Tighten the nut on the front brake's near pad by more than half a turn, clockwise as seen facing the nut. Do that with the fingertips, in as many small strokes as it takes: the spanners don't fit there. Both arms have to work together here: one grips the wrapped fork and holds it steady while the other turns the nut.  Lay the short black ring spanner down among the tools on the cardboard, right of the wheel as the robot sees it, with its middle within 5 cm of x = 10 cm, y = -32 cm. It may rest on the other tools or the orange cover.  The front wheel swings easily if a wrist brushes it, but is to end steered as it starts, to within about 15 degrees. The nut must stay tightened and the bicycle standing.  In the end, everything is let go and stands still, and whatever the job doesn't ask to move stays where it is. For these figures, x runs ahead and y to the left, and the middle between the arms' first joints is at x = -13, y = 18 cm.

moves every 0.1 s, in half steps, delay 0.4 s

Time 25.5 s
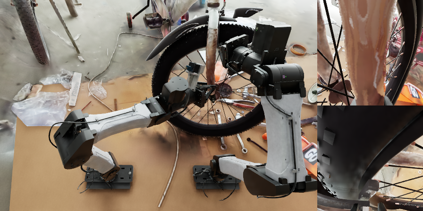C558 R547598370474543587531589466021 L549630356584511553552459425026

R496502499504490486479 L497484509505496496500
R494504500501494496479 L497484509505496496500
R495506497487514538489 L497484509505496496500
R496506499474534577489 L497484509505496496500
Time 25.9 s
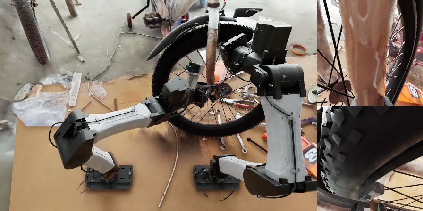C558 R548597370475542587549583474021 L549630356584511553552459425026

R496506499462552613489 L497484509505496496500
R496506499458560633490 L497484509505496496500
R494504500466546605490 L497484509505496496500
R494502500479530572490 L497484509505496496500
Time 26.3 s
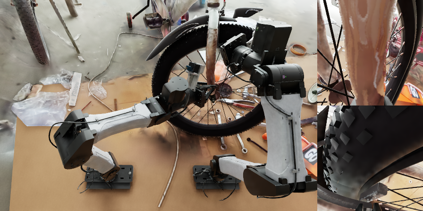C558 R547597370475541588545585473012 L549630356584511553552459425026

R494500500486516542514 L497484509505496496500
R494500502492510528506 L497484509505496496500
R494500502493506519500 L497482509505496496500
R496496499497504511500 L497484509505496496500
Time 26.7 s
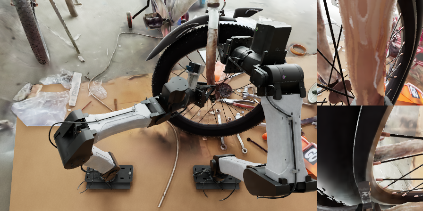C558 R548597370476542587495589455012 L549630356584511553552459425026

R497496497500502506500 L497482509505496496500
R497496497 L497484509505496496500
R497496497 L497484509505496496500
R499492492503494491500 L497482509505496496500
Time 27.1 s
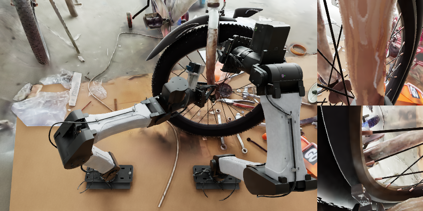C558 R547598371475543587480586452018 L549630356584511553552459425026

R500490487507488481500 L497484509505496496500
R501488483509486474500 L497482509505496496500
R501490485517470442500 L497482509505496496500
R504494486528456409500 L497482509505496496500
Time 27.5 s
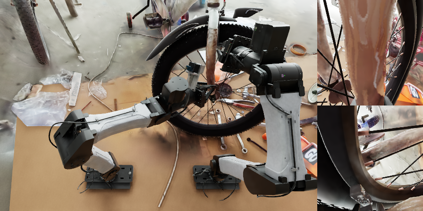C558 R547598371475543587477585452018 L549630356584511553552459425026

R505496488523462421500 L497484509505496496500
R505498488517476446500 L497484509505496496500
R505500490507488470500 L497484509505496496500
R506500492505494482500 L497484509505496496500
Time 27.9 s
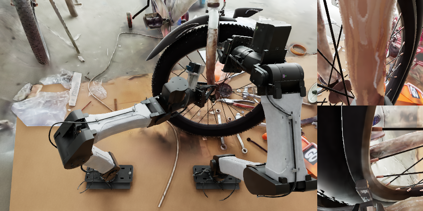C558 R547597370474542587494589455018 L549630356584511553552459425026

R506502492502496487500 L497484509505496496500
R506502492501498491500 L497482509505496496500
R506502494500500494500 L497482509505496496500
R505502496 L497484509505496496500
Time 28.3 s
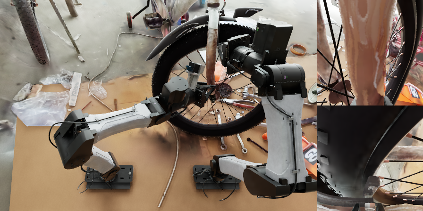C558 R547597369473542587522591463018 L549630356584511553552459425026

R504502499 L497482509505496496500
L497482509505496496500
L497484509505496496500
L497484509505496496500
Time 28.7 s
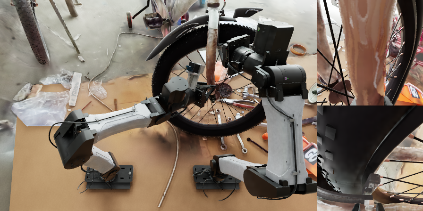C558 R547597369473542587526590465018 L549630356584511553552459425026

L497484509505496496500
L497484509505496496500
R500500506496506514500 L497484509505496496500
R499502509491512526500 L497484509505496496500
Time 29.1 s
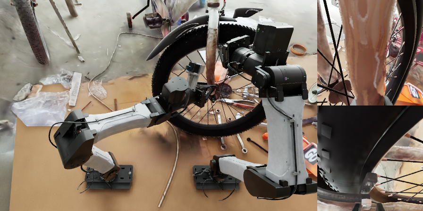C558 R547597368473542587526590464018 L549630356584511553552459425026

R497506511493512523500 L497484509505496496500
R496506514495508518500 L497484509505496496500
R497502511499506511500 L497482509505496496500
R497502511500502506500 L497484509505496496500
R497504509 L497482509505496496500
R497504509 L497482509505496496500
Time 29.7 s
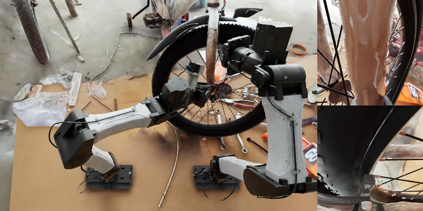C558 R547597369473543586518590461018 L549630356584511553552459425026

R497504509 L497484509505496496500
R497504509499502504482 L497484509505496496500
R499506509497502505482 L497484509505496496500
R498506507490516535491 L497482509507496496500
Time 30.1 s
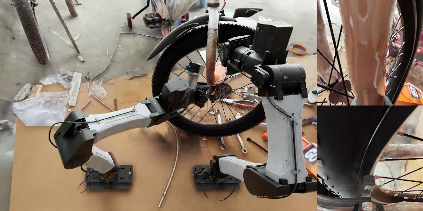C558 R547597369474543587516590460018 L549630356584511553552459425026

R498506507481530565491 L497482509505496496500
R498504507472542591491 L497484509505496496500
R498504507468548603491 L497484509505496496500
R498504507475536579490 L497484509505496496500
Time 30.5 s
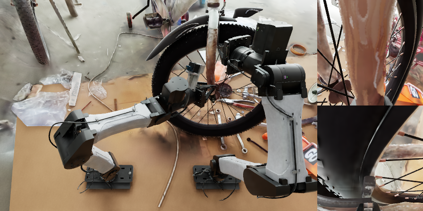C558 R547597369474542587512591460011 L549630356584511553552459425026

R497500505485524551490 L497484509505496496500
R497500503491514530514 L497482509507496496500
R497500505495508518507 L497484509505496496500
R499500504497506511505 L497484509505496496500
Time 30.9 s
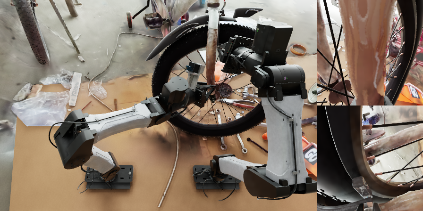C558 R547597369474542587474584452011 L549630356584511553552459425026

R496506501496502508500 L497484509505496496500
R496504501 L497484509505496496500
R496504501 L497484509505496496500
R496502499 L497484509505496496500
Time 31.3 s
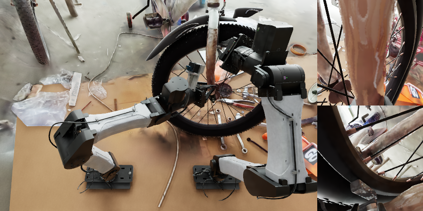C558 R547597370475541588458577452019 L549630356584511553552459425026

R498500494501494491500 L497484509505496496500
R498496488505490482500 L497484509507496496500
R500496485505486477500 L497484509505496496500
R500496485515472447500 L497484509505496496500
